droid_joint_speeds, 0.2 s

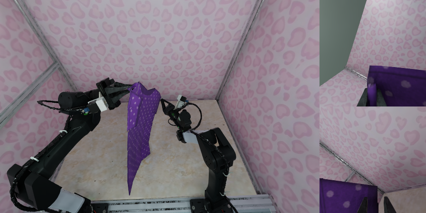R joints 18 111 57 70 -15 59, 498 -95 262, 80 54 26, 50 -36 -79, 21. L joints -21 91 88 55 66 21, 283 31 544, -9 -94 32, -36 -27 -89, 11. Camera -67 -64 832, 67 -1 -74, -3 -100 -2

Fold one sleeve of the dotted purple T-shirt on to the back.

[0.00, 0.00, 0.00, -0.01, 0.00, 0.00, 0.82, 0.00, 0.00, 0.00, 0.00, 0.00, 0.00, 1.00]
